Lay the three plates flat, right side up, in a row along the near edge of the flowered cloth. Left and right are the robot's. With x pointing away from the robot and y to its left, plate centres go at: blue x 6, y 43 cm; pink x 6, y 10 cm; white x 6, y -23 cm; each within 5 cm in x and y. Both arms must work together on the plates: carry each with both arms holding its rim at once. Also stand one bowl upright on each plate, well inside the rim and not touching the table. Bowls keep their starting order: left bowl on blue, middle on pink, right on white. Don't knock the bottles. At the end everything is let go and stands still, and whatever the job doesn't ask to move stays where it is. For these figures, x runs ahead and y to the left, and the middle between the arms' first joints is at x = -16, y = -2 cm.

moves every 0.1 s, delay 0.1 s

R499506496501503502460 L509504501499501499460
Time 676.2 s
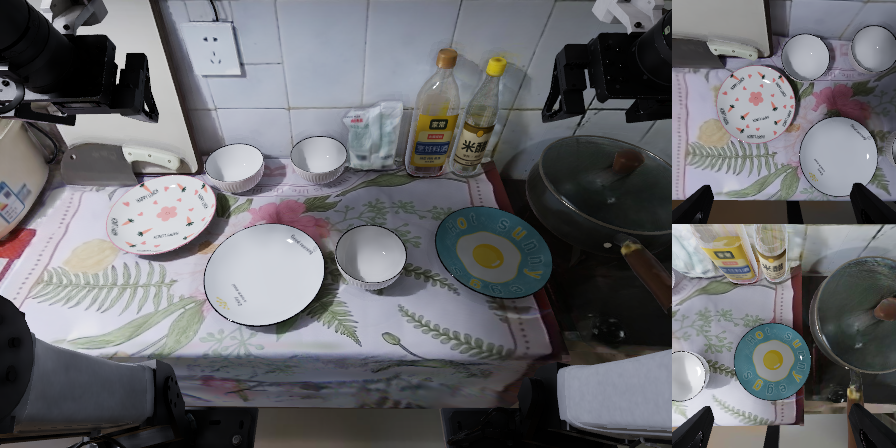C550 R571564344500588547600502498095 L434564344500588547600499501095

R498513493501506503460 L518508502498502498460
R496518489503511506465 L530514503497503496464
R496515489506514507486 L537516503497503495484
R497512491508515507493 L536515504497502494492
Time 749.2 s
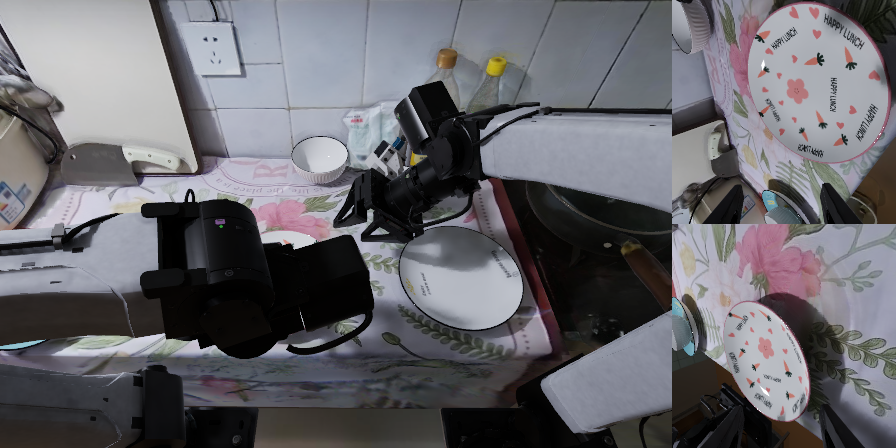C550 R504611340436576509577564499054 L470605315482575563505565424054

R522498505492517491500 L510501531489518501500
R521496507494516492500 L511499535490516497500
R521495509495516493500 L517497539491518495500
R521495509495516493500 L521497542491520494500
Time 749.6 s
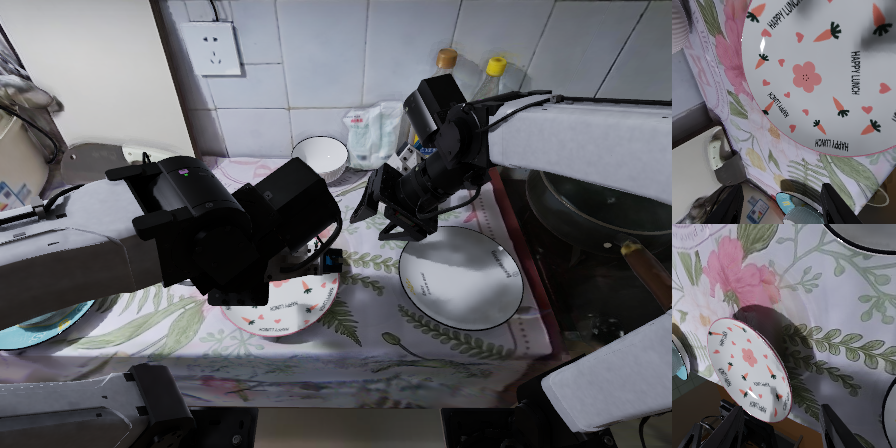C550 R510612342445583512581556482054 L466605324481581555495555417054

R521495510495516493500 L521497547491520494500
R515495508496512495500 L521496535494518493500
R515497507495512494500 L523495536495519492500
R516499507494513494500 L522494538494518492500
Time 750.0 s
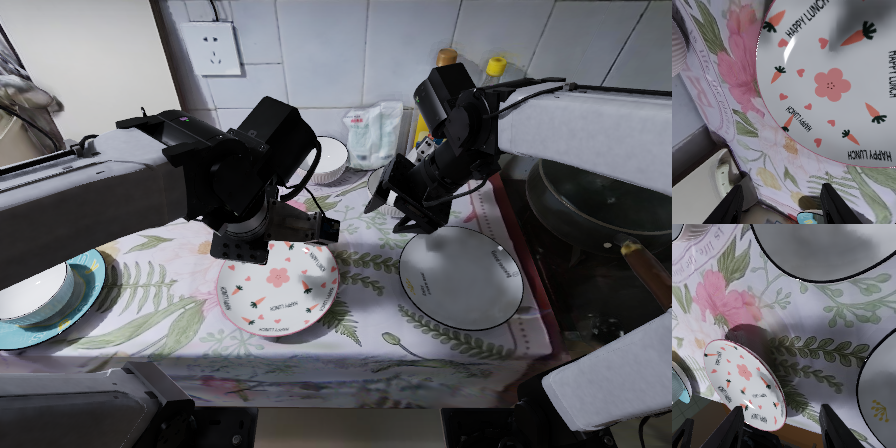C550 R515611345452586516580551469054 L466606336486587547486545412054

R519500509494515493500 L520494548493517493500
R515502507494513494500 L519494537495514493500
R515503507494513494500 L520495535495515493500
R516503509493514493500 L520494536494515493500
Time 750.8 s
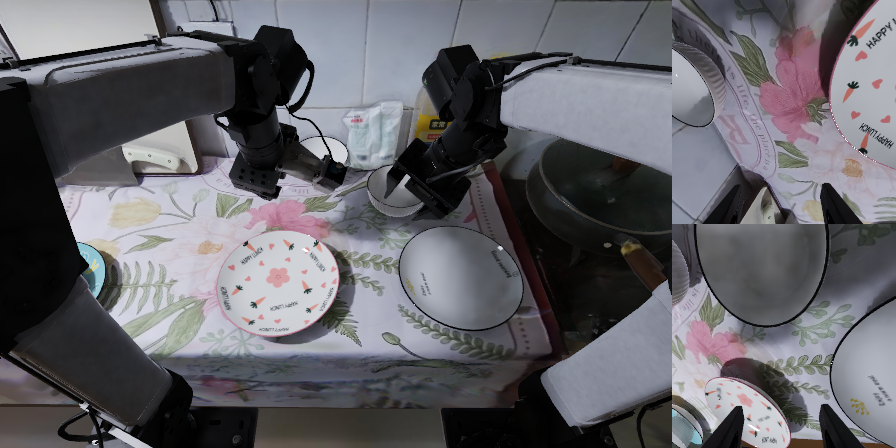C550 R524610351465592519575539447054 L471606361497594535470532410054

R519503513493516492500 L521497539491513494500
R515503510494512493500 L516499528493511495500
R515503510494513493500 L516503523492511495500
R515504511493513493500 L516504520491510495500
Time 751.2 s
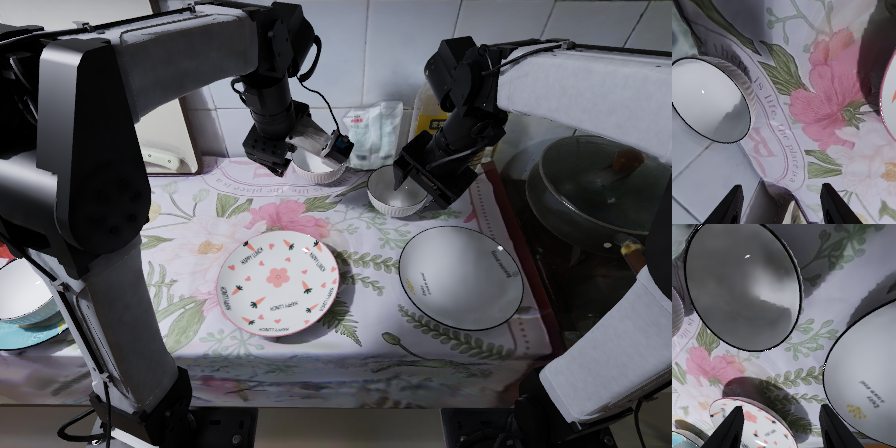C550 R528610355472594519571533438054 L475605373501595531463529412054

R515504515493514493500 L518505527491510495500
R515504513494513493500 L515508524492509495500
R513507508494511494500 L511512512491508495500
R511509505495510494500 L508513505493506495500
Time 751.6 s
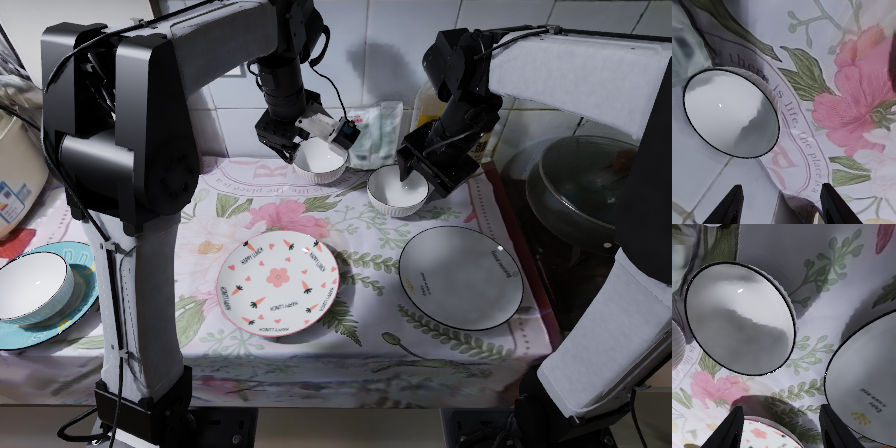C550 R531610360480596518565527429054 L479607383503597524456522413054

R509510504495509495500 L508513502494505495500
R508509504496508495500 L508512503495505495500
R507507504496507496500 L508510505496504494500
R506506504497506496500 L508508505497504494500
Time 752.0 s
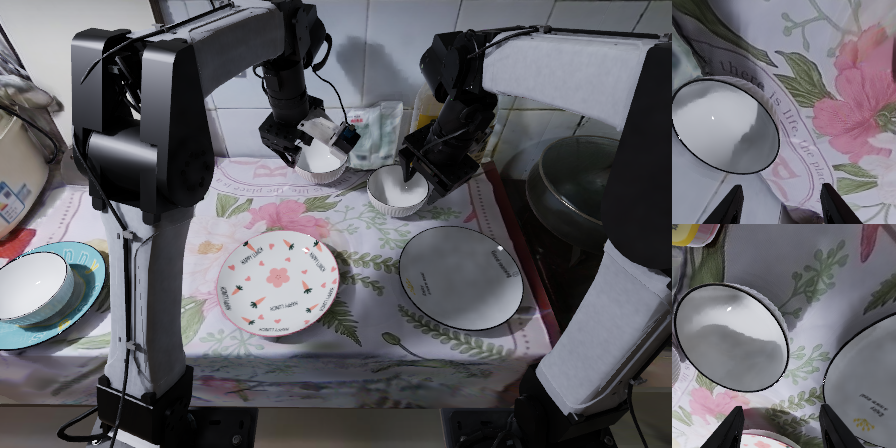C550 R533612362484597516561522424054 L480611384503598519452518414054

R506507504497506497500 L507508504497503494500
R506507503497505497500 L507508504497503494500
R506507503497505497500 L507507504497503494500
R505505503498504497500 L506505503498502495500
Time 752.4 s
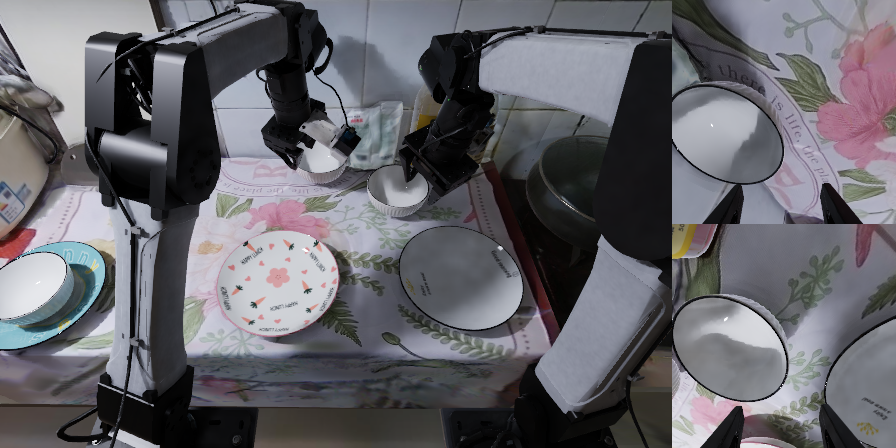C550 R533613363486598515558520421054 L480613386504598517451517415054

R504504502498503497500 L506503502498502495500
R504503501498502497500 L506501501498502495500
R503503501498502498500 L505501501498502495500
R503503500498502498500 L505502500498501495500
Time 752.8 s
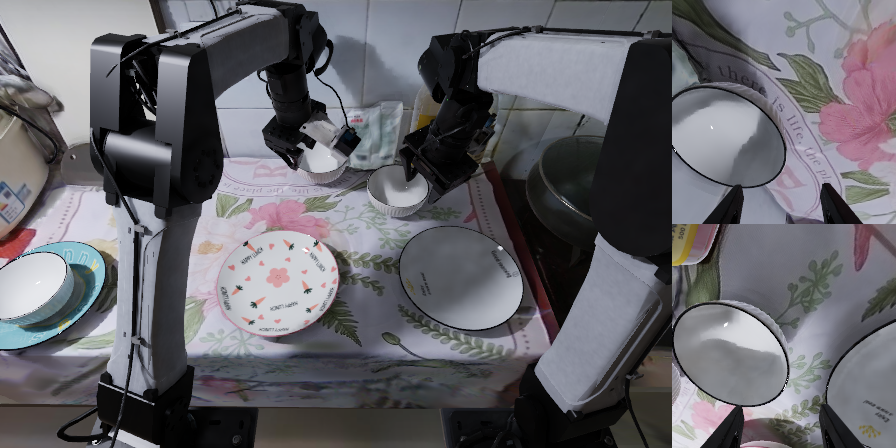C550 R534614364487598515557520420054 L480614386504599517450516415054

R503504499498502498500 L505502500498501495500
R503503499498502498500 L505502500498501495500
R502502499 L503501500499501496500
L502500500
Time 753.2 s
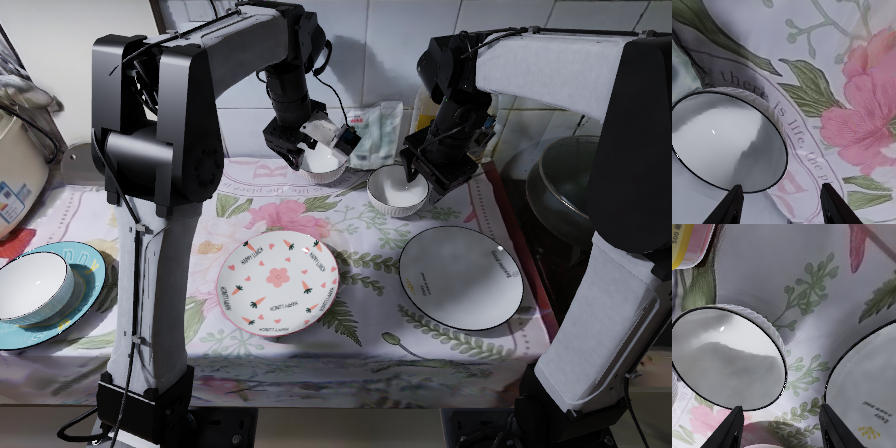C550 R534614364489598514556518419054 L481614386507599515450517415054

hold
hold
hold
hold
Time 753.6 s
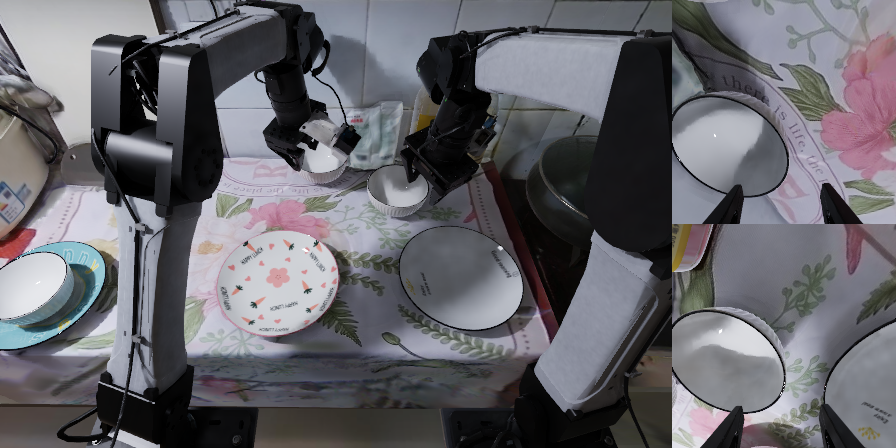C550 R535614364489598514556517419054 L482614386509599514450517415054

hold
R499508500 L499508501
R498516501 L497515502
R498523501 L497522502
R498529500 L497522504
R498528502 L499519506
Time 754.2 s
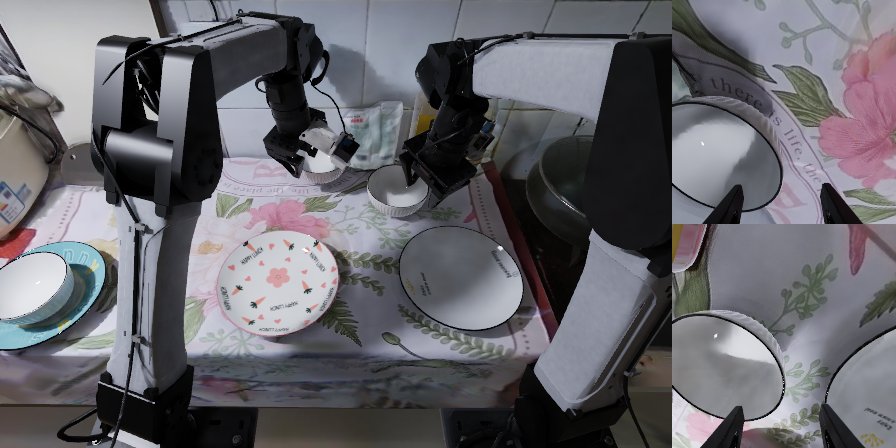C550 R535617364490598514556517419054 L481618386509599513450516415054

R497524504 L501518507
R497519505 L501517507
R497517504 L501517505
R497514502 L501516503
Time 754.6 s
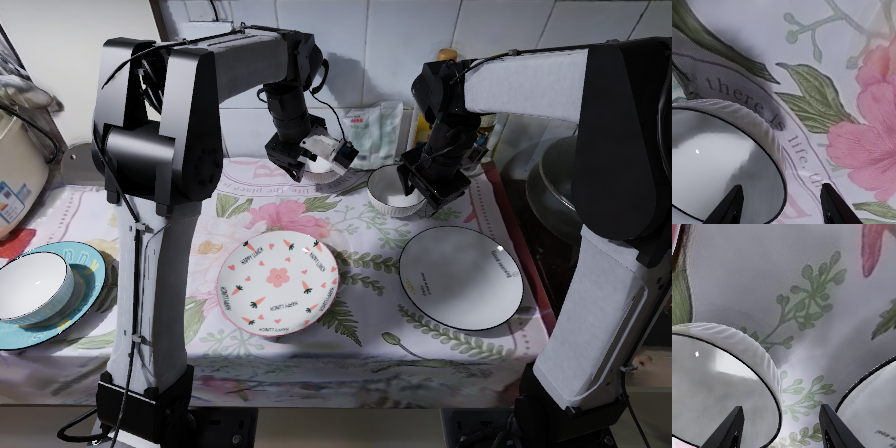C550 R535624365490599513555517418054 L481623387509598515450518415054

R497513501 L500514502
R497510500500499500495 L500510501500500501495
R498508499500499500495 L499508500499500501495
R498507498500499500492 L499507499499500501492
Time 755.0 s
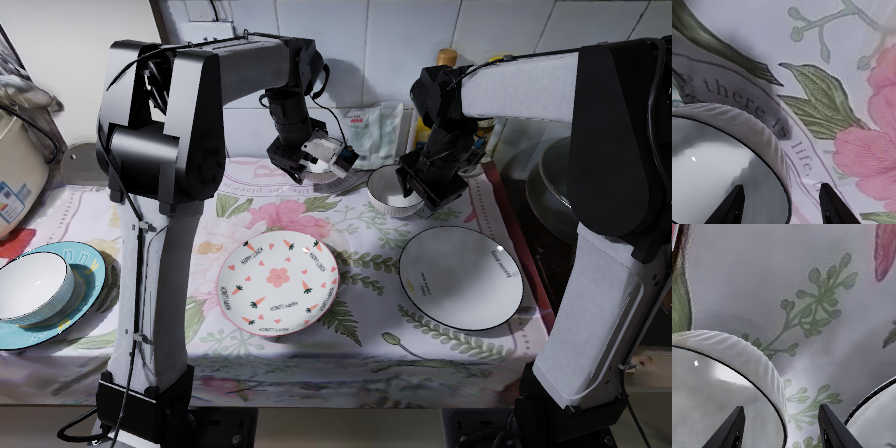C550 R534626366490598514555517418051 L481625388510598516450519415051

R498506498500499500492 L499507499499500501492
R498506497500499500492 L499507499499500501492
R498506497500499500492 L499506498499500501492
R498505497499499500492 L499505498499500501492
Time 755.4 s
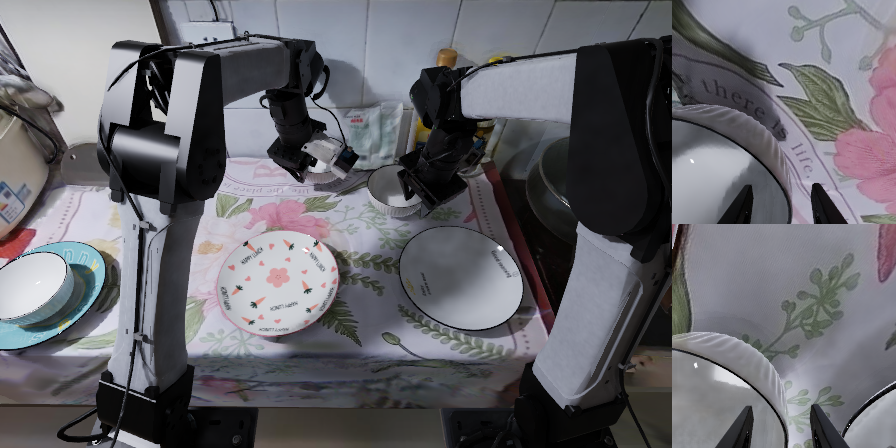C550 R534627366489598514555517418040 L481626388509598516450518415040

R498502498500499500492 L499502499500500501492
R499501500500500500492 L500500500500500500492
R500501500500500500492 L500500500500500500492
R500500500500500500492 L500499500500500500492
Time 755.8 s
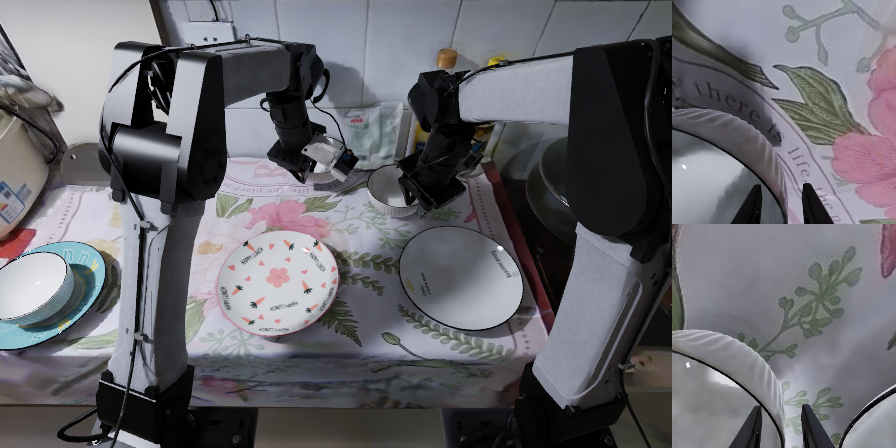C550 R534627365489598514556517419028 L481627388509598515450517415028

R500500499500500500492 L500500500500500500492
R500500499500500500492 L500500500500500500492
R500500499500500500492 L500500500500500500492
R500499500500500500492 L500500500500500500493
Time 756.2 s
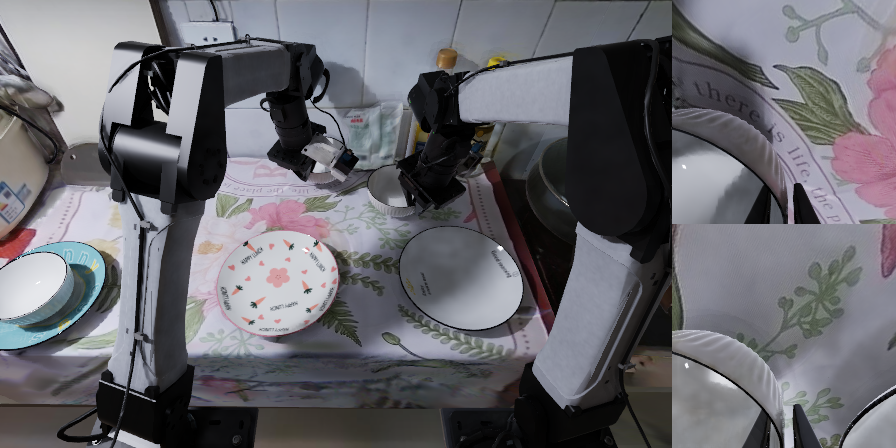C550 R534628365489598514556517419017 L481627388509598515450517415017

R500499500500500500494 L500500500500500500494
R500499500500500500495 L500499500500500500495
R500499500500500500495 L500500500500500500495
R501499499499500500495 L500499501
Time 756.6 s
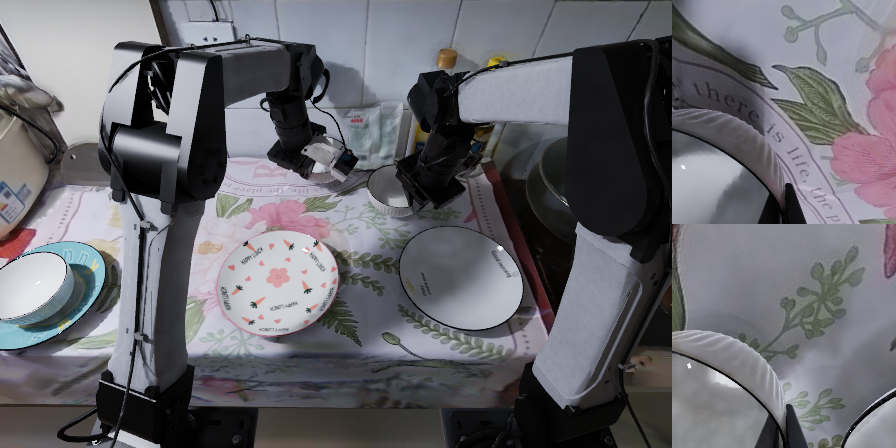C550 R534628366489598514556518419006 L481627388509598515450517415005

R501500498499500500495
R500500498499500500495
R500494499499500500506 L499494500501500500506
R500488499 L499488500
R500475498 L496475496
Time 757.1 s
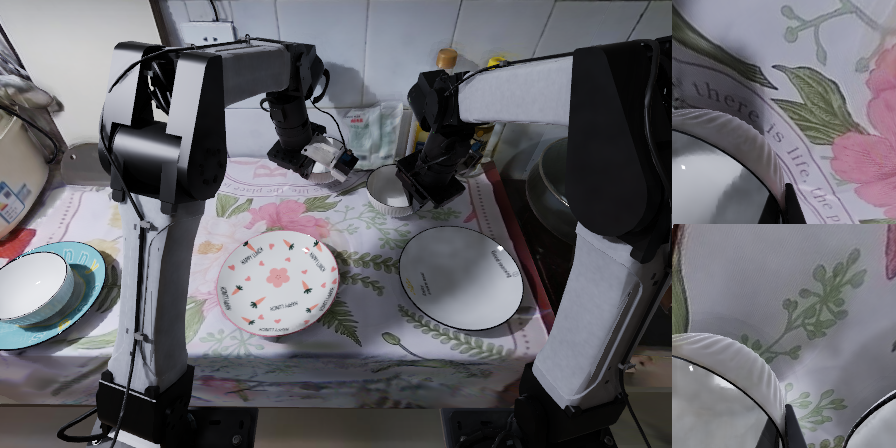C550 R534627366489598515555518419005 L481627388509598515450517415005

R500463501 L492463491
R499466504 L493464493
R498473507505500501500 L495465497503499499500
R499481505505500501500 L498467501505500499500
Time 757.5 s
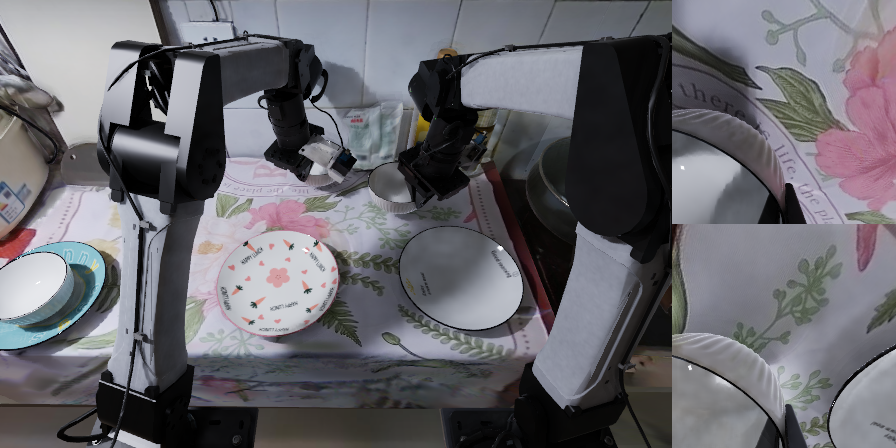C550 R534623364491599510556513418005 L480626385508599511450513415005

R499483506505500501500 L499467504506500498500
R498483507506500502500 L500468505507500498500
R498482509507500502500 L501469506507500498500
R498483509507500502500 L501472506507500498500
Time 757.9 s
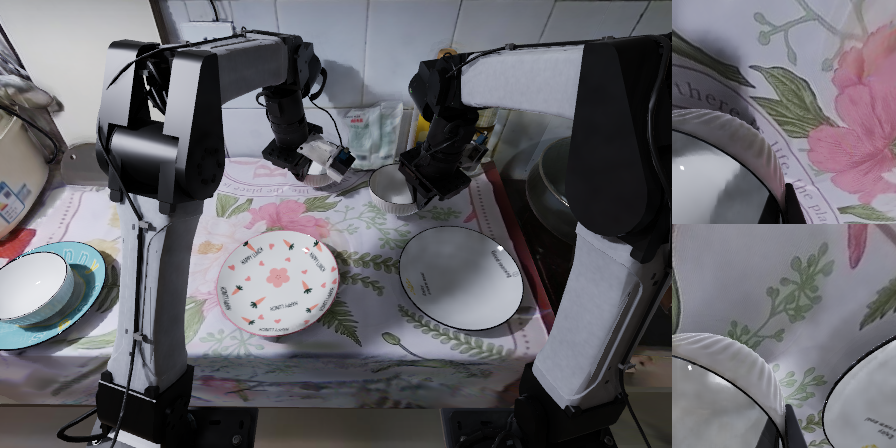C550 R534622363491599508556511418005 L479624384507599509450512414005

R498485509506500502500 L500479505506500498500
R498490507504500501500 L500490503503500499500
R499497505
R499501502 L500506500
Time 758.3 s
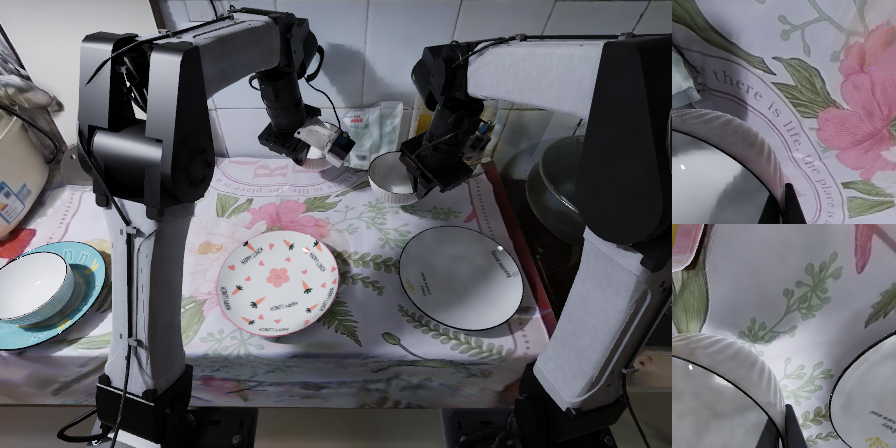C550 R534618365490599513556517419005 L479616386509598516450518415005

R499502501 L500506500
R499502501 L500506500
R499502501 L500506500
R500502501 L500506500
R500502501 L500506499
R500502500 L500506499
R500502500 L500506499
R500502500 L500506499
R500502499 L500506499
R500502499 L500505499
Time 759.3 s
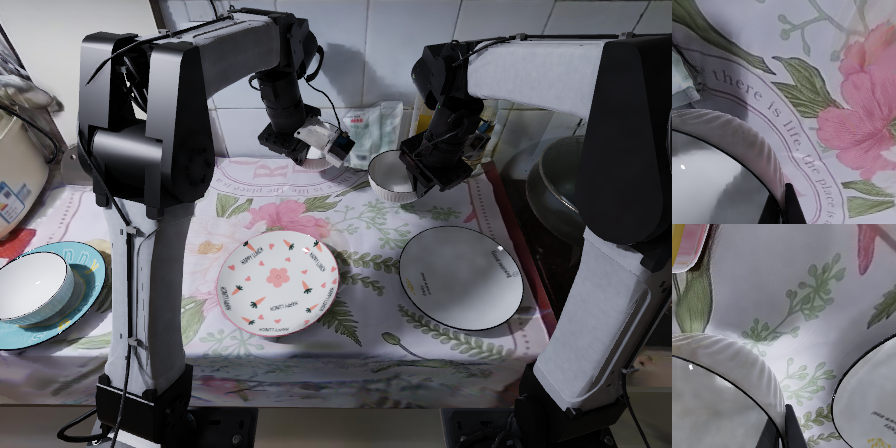C550 R534618365490598514555517419005 L479617386509598515450518415005

R500502499 L500503499
R500502499
R500502499
R500502499
R503497494 L499492492
R506492488 L497485484
R510488479 L495480471
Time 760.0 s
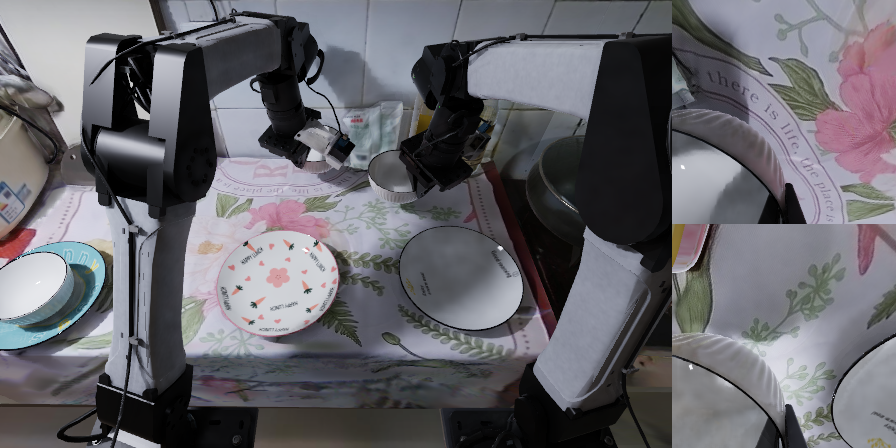C550 R534618365490598514555517419005 L479618385508599514450516415005

R514484469 L494471463
R515482465 L494464462505500498500
R517485462 L495466464506499498500
R518490460 L496475462506499498500
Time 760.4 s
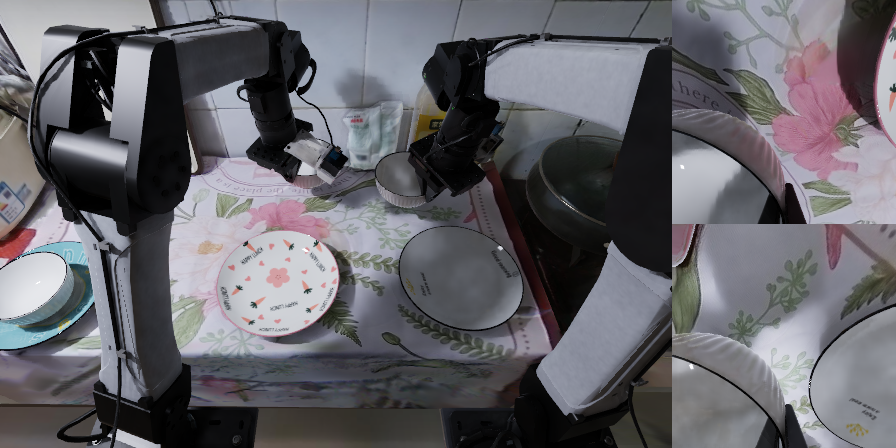C550 R537614359490598515555518419005 L475615373507599510450512414005

R519495456 L496485458504499499500
R514496467 L499488472504499499500
R513497468 L499487475505499498500
R513499467 L498488473505499498500
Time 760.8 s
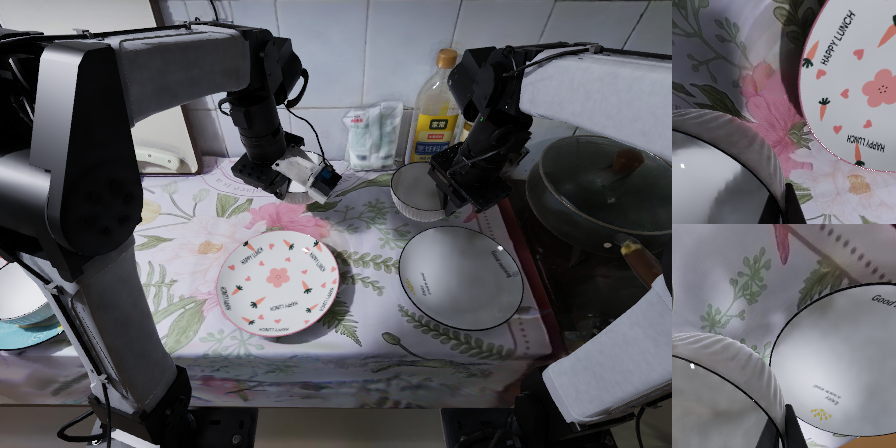C550 R542611349490598515555518418005 L473613360507599510450512415005

R516502459 L496491461504499498500
R512500469 L498489471504499499500
R512501470 L499488472505499498500
R513504468 L497491470505499498500
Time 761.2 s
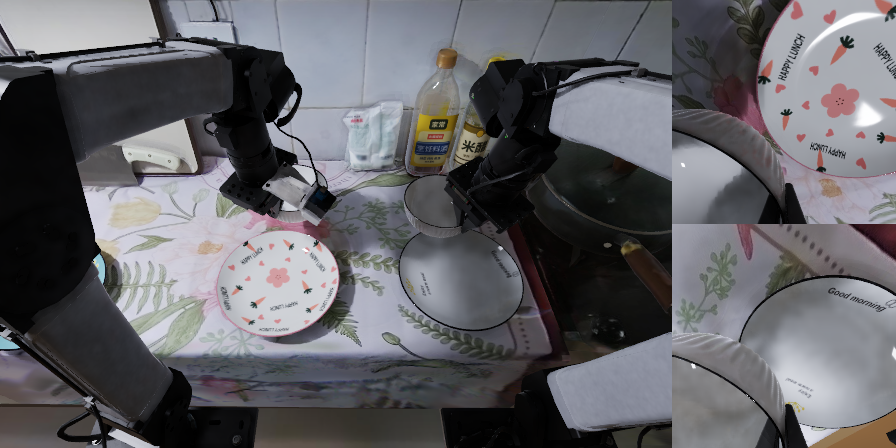C550 R546611340490598515555518418005 L472612349508599511449513415005

R516507461 L494494460503499499500
R511504470 L497492471503499499500
R509507473498498500500 L497493472503499499500
R509512474497498500500 L495498467
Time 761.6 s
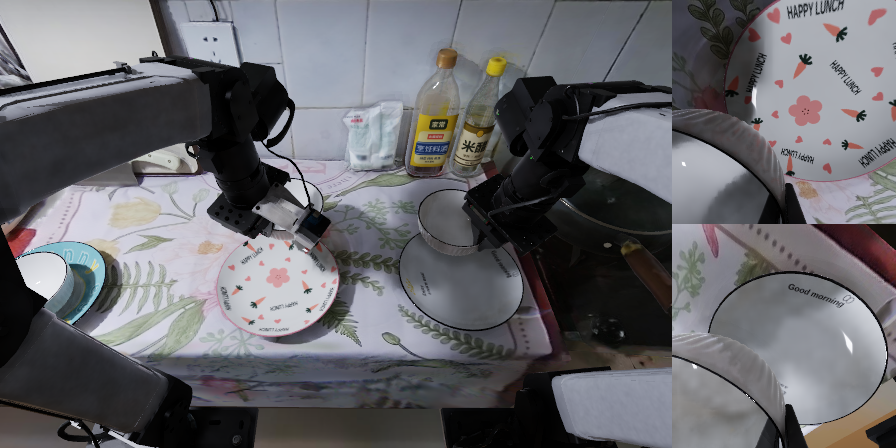C550 R551612333490598516554518418005 L470611339508599512449514415005

R511517470497498500500 L493501459
R509519474 L494505460503498499500
R506519481 L495509466502498499500
R504518487 L495513473
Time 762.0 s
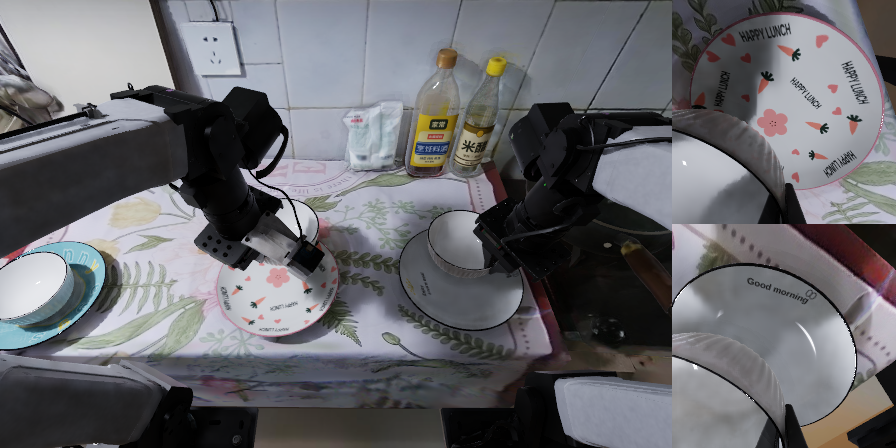C550 R554617325491599513555516418005 L468613327509599513449515416005

R502516493 L497514483
R501513497 L499513491503498499500
R500511498 L502512497504498499500
R500509498 L503508501505498498500
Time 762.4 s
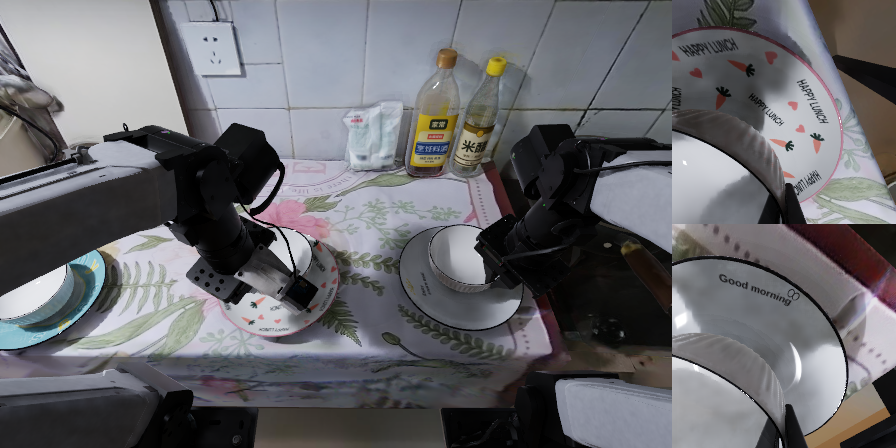C550 R555621323491599513556515418005 L466619319507599510449512415005

R500508497 L504506503505499498500
R499508497 L504505504505499498500
R499507497 L503504504505499498500
R499507496 L503504504504499498500
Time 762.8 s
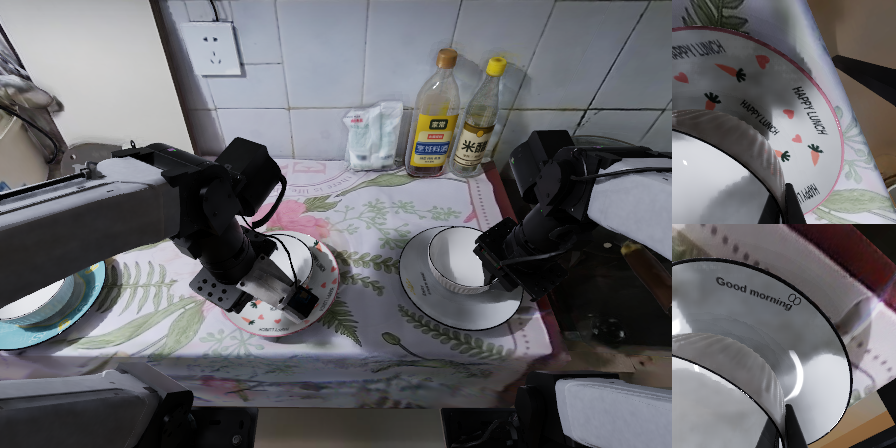C550 R555623323491599514556516419005 L467622318507599511449513415005

R499508496 L503503504504499498500
R499509496 L503502504504499498500
R499509496 L503503504503499499500
R499507496 L503501503503499499500
